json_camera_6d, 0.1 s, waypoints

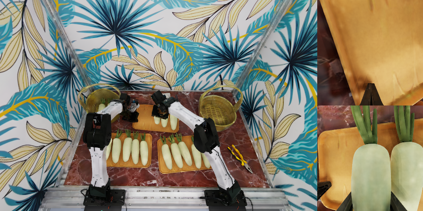R -6 62 990, -22 27 94, 96 25 15, 49. L -151 104 1025, 40 44 80, 88 6 -47, 0. Camera 889, 1 -62 -79
{"right": {"position": [-0.006, 0.062, 0.990], "rotation": [0.195, -0.928, 0.318, 0.956, 0.252, 0.151], "gripper": 0.049}, "left": {"position": [-0.151, 0.104, 1.025], "rotation": [0.253, -0.894, 0.369, 0.881, 0.056, -0.470], "gripper": 0.000}}

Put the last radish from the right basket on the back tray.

{"right": {"position": [-0.017, 0.065, 0.994], "rotation": [0.187, -0.932, 0.310, 0.946, 0.256, 0.197], "gripper": 0.028}, "left": {"position": [-0.158, 0.131, 1.035], "rotation": [0.253, -0.868, 0.428, 0.896, 0.043, -0.441], "gripper": 0.000}}
